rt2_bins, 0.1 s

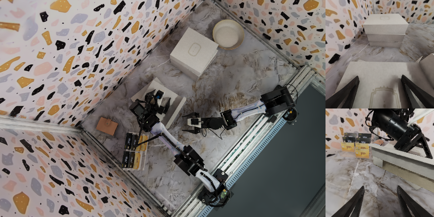R 334 136 77, 75 58 -32, 61 -79 1, 69. L 522 94 101, 14 -89 -43, -99 -15 -1, 90. Camera 367 282 1164, 10 -13 -99, -79 -62 0

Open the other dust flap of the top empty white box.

0 131 134 128 129 128 128 66 128 128 128 128 128 128 12
